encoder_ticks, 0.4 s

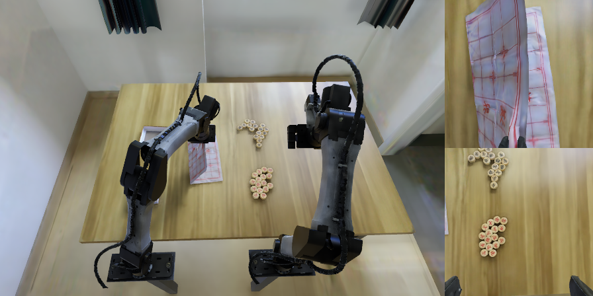R joints -14 78 99 -83 -5 -11, 281 -284 321, 48 -3 -88, -3 -100 2, 93. L joints -27 120 100 -50 -10 -23, 444 31 113, 39 -1 -92, -4 -100 0, 8. Camera -157 -13 932, 56 -3 -83, -3 -100 2
1893,2931,3174,1106,1992,1920,93,1736,3409,3188,1478,1938,1781,8

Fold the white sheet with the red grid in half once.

1893,2931,3174,1106,1992,1920,93,1722,3431,3204,1480,1925,1748,0
